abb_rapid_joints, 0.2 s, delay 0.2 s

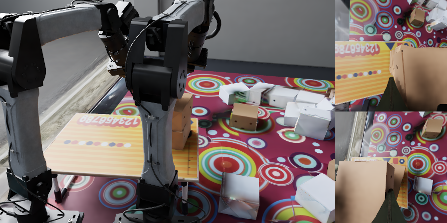R joints -16 90 94 -68 -17 -9, 363 -195 251, 49 17 -86, 0 -98 -19, 0. L joints -27 99 98 -60 3 -23, 374 -49 223, 40 -26 -88, -12 -97 23, 0. Camera -430 -195 579, 86 5 -50, 6 -100 0
T_ROB_R: MoveAbsJ [-15.5,90.1,93.9,-67.7,-16.7,-8.7], vmax, fine, tool0;
T_ROB_R: g_MoveTo 0.0;
T_ROB_L: MoveAbsJ [-26.5,99.0,97.7,-60.5,2.9,-23.0], vmax, fine, tool0;
T_ROB_L: g_MoveTo 0.0;

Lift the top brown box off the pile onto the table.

T_ROB_R: MoveAbsJ [-5.3,92.4,95.7,-71.2,-22.2,-14.4], vmax, fine, tool0;
T_ROB_L: MoveAbsJ [-23.1,84.8,86.6,-60.2,-0.9,-33.2], vmax, fine, tool0;
